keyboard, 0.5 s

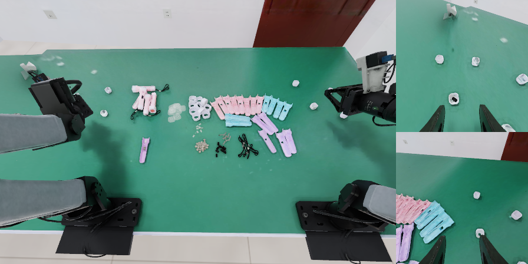R 398 389 380, -29 47 83, 95 7 29, 42. L -424 436 370, -59 49 64, 74 1 67, 43. Camera 522, -2 85 53, 100 2 0

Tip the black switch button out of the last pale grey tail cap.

L> a10 f20 w6 i1 q2 j2
